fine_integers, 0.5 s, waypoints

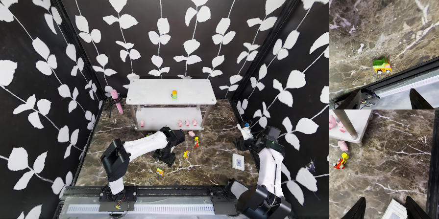R 251 -372 180, 62 18 -77, 27 -96 -1, 58. L 143 56 109, -20 7 -98, -50 -86 4, 69. Camera -110 60 906, 63 -1 -78, 0 -100 1
25133,-37184,18003,-28369,-3813,-10255,5795,14281,5593,10936,-30022,8133,3269,6897

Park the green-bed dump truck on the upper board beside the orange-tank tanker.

25142,-37180,18013,-28369,-3823,-10272,5856,13096,6346,7804,-29334,7684,4374,6792
